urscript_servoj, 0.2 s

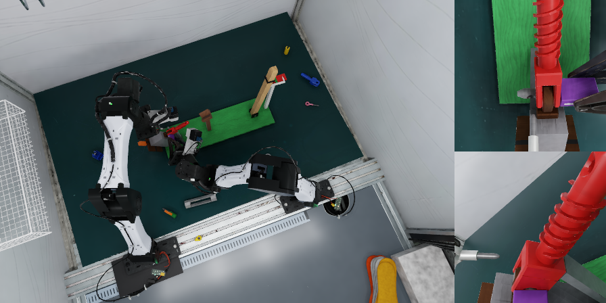R joints 62 120 63 38 46 59, 349 96 110, 94 25 -22, 3 -72 -70, 19. L joints -19 122 122 -85 14 74, 392 132 162, 1 -25 -97, -100 5 -3, 6. Camera 9 12 1093, 23 -8 -97, -34 -94 0
servoj([1.0791, 2.0940, 1.1000, 0.6696, 0.8004, 1.0349]) # right
rq_move(201) # right
servoj([-0.3257, 2.1304, 2.1229, -1.4768, 0.2371, 1.2914]) # left
rq_move(239) # left

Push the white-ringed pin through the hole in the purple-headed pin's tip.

servoj([1.0689, 2.0900, 1.1126, 0.6535, 0.8064, 1.0353]) # right
rq_move(255) # right
servoj([-0.3228, 2.1768, 2.1415, -1.4853, 0.2449, 1.2938]) # left
rq_move(255) # left
